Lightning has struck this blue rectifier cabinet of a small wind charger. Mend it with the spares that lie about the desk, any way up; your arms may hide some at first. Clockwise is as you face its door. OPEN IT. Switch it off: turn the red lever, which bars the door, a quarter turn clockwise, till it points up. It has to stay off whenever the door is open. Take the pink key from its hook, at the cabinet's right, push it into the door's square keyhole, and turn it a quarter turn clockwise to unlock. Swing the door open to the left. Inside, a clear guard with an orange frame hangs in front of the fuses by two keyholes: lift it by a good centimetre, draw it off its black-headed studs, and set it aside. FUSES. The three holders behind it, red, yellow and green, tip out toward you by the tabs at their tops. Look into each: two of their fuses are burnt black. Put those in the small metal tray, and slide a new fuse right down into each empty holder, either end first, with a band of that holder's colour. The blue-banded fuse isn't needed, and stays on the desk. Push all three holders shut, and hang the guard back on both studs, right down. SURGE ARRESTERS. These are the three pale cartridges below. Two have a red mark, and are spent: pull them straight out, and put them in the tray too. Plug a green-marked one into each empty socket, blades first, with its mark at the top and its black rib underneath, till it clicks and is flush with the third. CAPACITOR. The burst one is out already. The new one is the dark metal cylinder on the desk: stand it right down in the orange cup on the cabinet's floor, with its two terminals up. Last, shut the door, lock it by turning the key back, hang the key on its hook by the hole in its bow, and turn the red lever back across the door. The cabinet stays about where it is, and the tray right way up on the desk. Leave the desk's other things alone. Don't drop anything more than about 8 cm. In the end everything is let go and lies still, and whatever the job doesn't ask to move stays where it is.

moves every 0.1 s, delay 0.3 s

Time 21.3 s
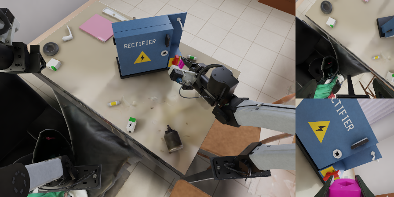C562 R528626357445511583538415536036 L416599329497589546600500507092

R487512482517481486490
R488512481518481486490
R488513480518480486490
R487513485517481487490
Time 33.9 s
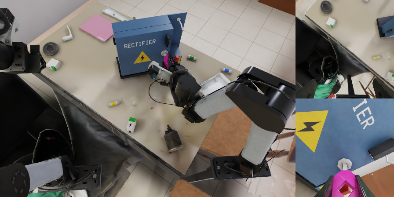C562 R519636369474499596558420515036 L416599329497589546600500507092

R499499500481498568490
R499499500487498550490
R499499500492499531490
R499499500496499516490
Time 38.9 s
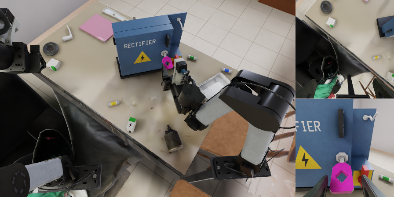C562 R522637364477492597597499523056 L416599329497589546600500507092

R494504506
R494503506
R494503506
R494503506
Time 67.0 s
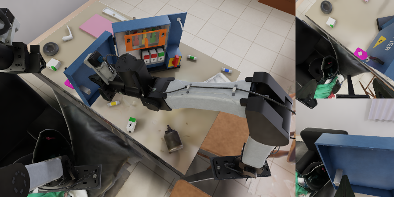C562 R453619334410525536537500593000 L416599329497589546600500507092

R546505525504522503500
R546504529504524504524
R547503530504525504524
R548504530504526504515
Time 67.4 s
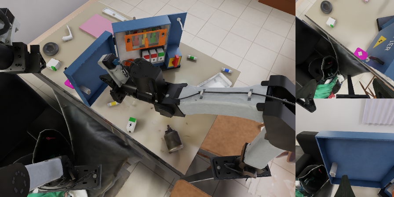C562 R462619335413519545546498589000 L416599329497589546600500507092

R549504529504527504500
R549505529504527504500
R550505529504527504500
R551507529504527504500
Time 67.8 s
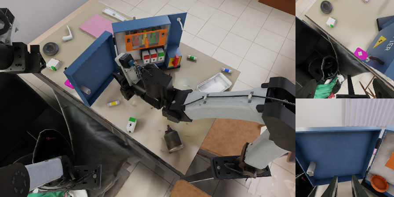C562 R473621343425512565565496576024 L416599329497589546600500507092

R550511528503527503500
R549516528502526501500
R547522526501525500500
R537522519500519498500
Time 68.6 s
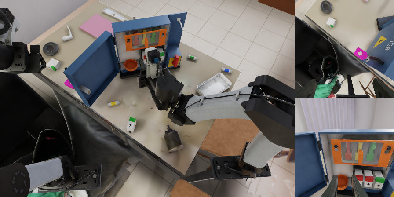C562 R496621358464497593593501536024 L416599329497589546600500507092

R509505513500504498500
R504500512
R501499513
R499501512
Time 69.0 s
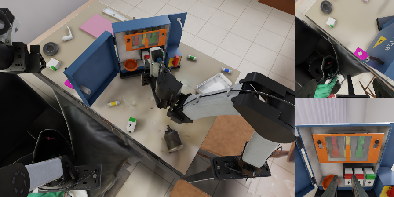C562 R501626362473498596596500527024 L416599329497589546600500507092

R499502511
R498503510
R498503510
R498503507
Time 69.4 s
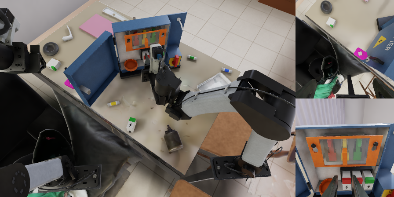C562 R501625366476497597597501524024 L416599329497589546600500507092

R499502504500498498500
R499501503501498498500
R499501502
R500501502
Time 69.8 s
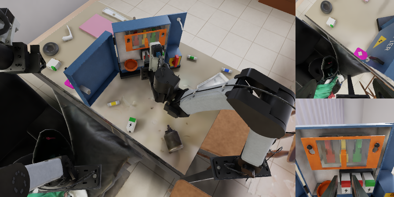C562 R501626368477497597597501523024 L416599329497589546600500507092

R500500502
hold
hold
hold
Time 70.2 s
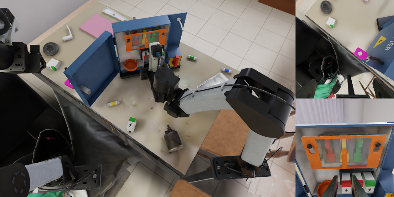C562 R501626368476497597597500524024 L416599329497589546600500507092

hold
hold
R501502500
R500502506
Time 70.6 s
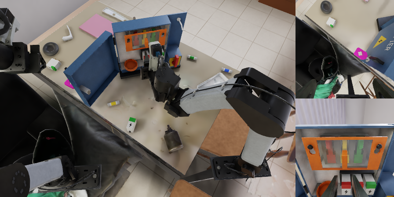C562 R501626369475496597597499525024 L416599329497589546600500507092

R499502513
R496500517
R493497518
R492497516
R493498514
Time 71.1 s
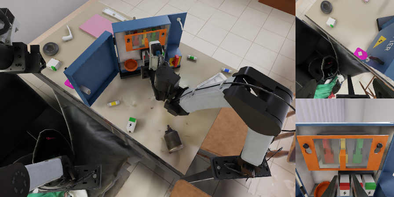C562 R501627370475497597597499525024 L416599329497589546600500507092

R494499511
R495496506
R495493502
R496491499
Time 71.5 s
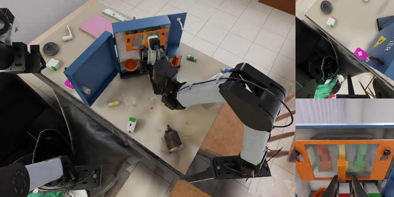C562 R500627376475497597597499525024 L416599329497589546600500507092

R497488498
R497486497
R497482496
R497480497
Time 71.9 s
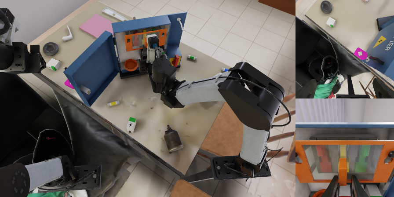C562 R499627377475498597597498525024 L416599329497589546600500507092

R498479497502499503500
R498479497502499503500
R497479497502499503500
R498478497503500504500
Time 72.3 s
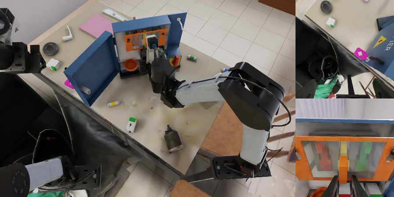C562 R499628377475500597597497525024 L416599329497589546600500507092

R498477497503500504500
R499480497503500504500
R498486497502499502500
R498495498
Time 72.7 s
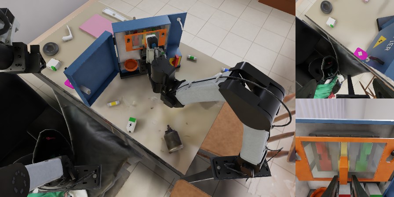C562 R499627378475500597597497525024 L416599329497589546600500507092

R498500498
R499501499
hold
hold
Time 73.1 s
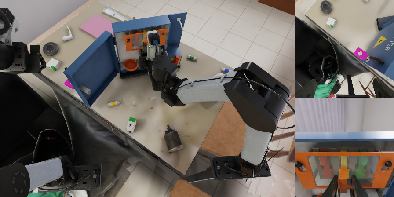C562 R499623377475497597597499525024 L416599329497589546600500507092

hold
R500501500500500500476
R500501500500500500476
R501502500499501500492
R501502500499501500491
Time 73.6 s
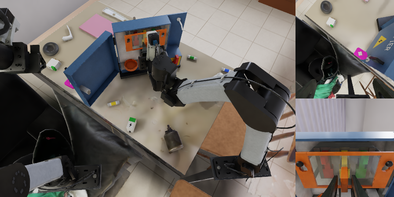C562 R499623377474497597597499526017 L416599329497589546600500507092

R501502500500501500491
hold
hold
R500500500
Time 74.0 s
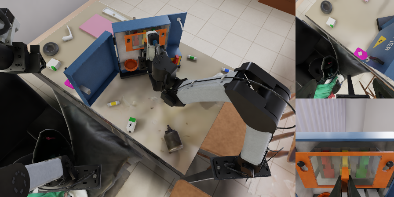C562 R498623377474497597597499526010 L416599329497589546600500507092

R500498500
R500496500
R500494500
R500493500
R500491500
R500491500
R500491500
R500491499
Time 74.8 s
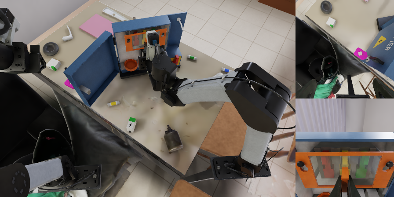C562 R499622377474497597597498525010 L416599329497589546600500507092

R500491500
R500492500
R500492500
R500493500
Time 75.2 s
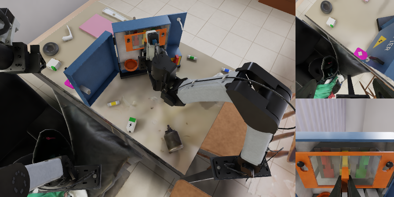C562 R499622377475498597597498525010 L416599329497589546600500507092

R501494500
R501496500
hold
hold
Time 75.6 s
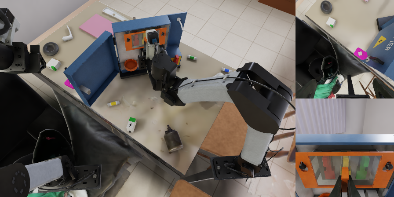C562 R498621377474497597597498526010 L416599329497589546600500507092

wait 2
R501500500499500503491
R502500499498500507491
R502500499500500501491
R502501498501501493491
R501503498500500498491
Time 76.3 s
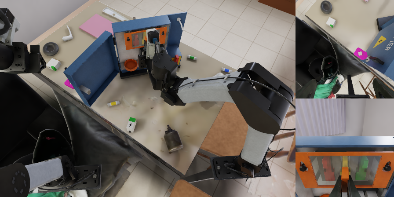C562 R498620377475497597597499525010 L416599329497589546600500507092

R501503498498500506491
R501503498499500502491
R501503497501500494491
R502503497500500496491
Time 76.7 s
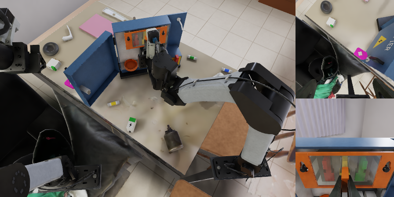C562 R499619377475496597597498525010 L416599329497589546600500507092

R502503498499500501491
R502503498
R502503498
R502503498
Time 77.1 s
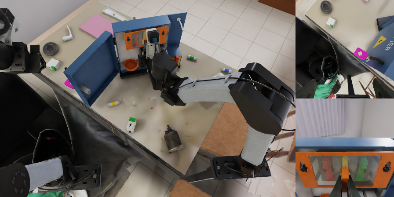C562 R499619376475497597597498525010 L416599329497589546600500507092

R502503498
R502503498
R502504498
R502504498
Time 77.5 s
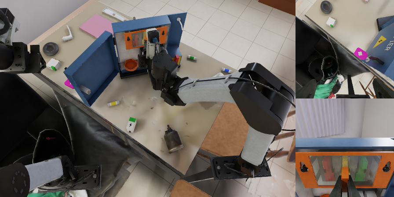C562 R499619376475496597597499525010 L416599329497589546600500507092

R502504498
R501504499
R501503500
R500503500
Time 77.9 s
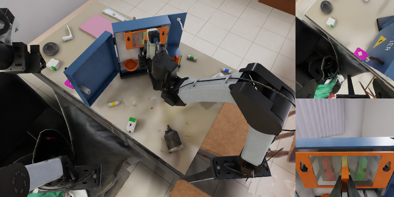C562 R499619376475497597597500525010 L416599329497589546600500507092

R500503500
R500502500
R500502500
R500502500
R500502500
R500502501
R500502500
R500502500
R500502500
R500502500
hold
R500502501
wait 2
R501501496
R502501492
R504500486
R505494482
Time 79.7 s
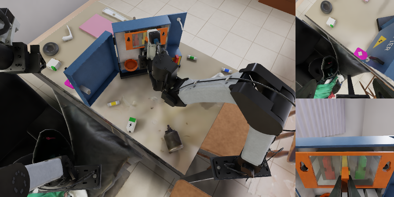C562 R499620376475497597597500525010 L416599329497589546600500507092

R507489473502500503491
R510490466
R511498469494500500491
R511506475487501497491
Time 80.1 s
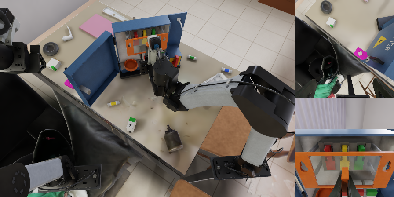C562 R500622371475499597597499525010 L416599329497589546600500507092

R513507486483502499491
R512506493481503502491
R509507496480503504491
R503501497481502507491
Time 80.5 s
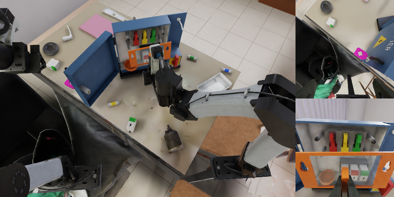C562 R503625360475511596596493526010 L416599329497589546600500507092

R498494498482502509491
R498494499481502509491
R497496499480502508491
R497499499479502507491
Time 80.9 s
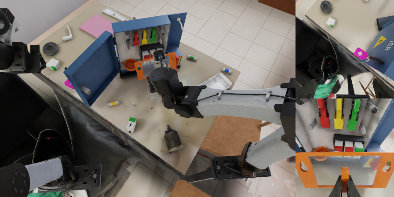C562 R509635356480538590596489526010 L416599329497589546600500507092

R496500499479502507491
R495504499479502506491
R495510498478501504491
R495516497477501502491
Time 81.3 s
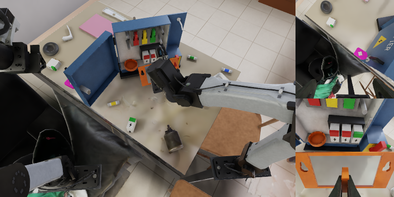C562 R513639353485560578596491526010 L416599329497589546600500507092

R496519496476501500491
R496518496476501500491
R496517496476501500491
R496518496476501500491
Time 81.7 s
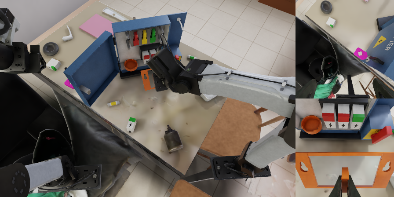C562 R515643350488578562597495526010 L416599329497589546600500507092

R496518495476501500491
R496519494475501500491
R497519494475500499491
R497520494475500499491
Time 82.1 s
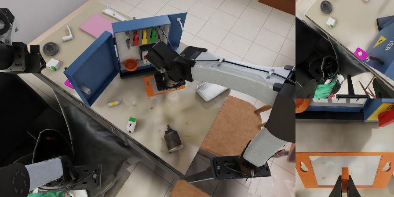C562 R518648348493590542596495526010 L416599329497589546600500507092

R495525496480500500491
R493528498486499502491
R494526499489499502491
R495523500493499502491
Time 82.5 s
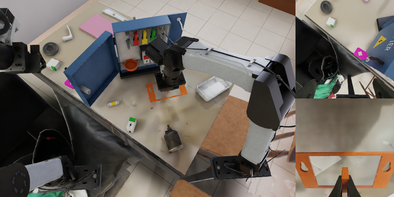C562 R520655344500599514597497525010 L416599329497589546600500507092

R496522501495500501491
R498521500496500500491
R501522497495500499491
R502522497495500499491
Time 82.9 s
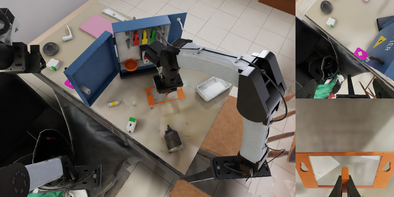C562 R519661344498600506597500525010 L416599329497589546600500507092

R502519497495500499491
R502519497495500499491
R502519498495500499491
R502521498496500499491
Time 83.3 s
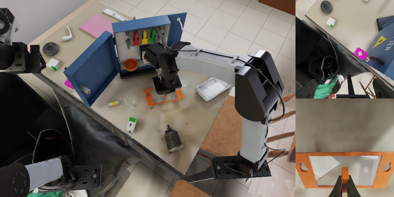C562 R518664344498600506597501525010 L416599329497589546600500507092

R502518497496500499491
R503515497495500499491
R503513497495500499521
R502512498496500499521
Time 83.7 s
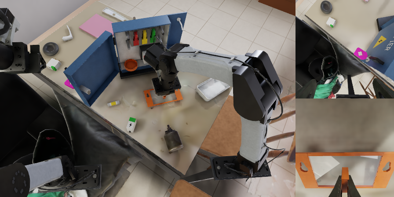C562 R518667344497600507597501525010 L416599329497589546600500507092

R502512498496500499515
R502512498496500499500
R502511498496500499500
R501507499
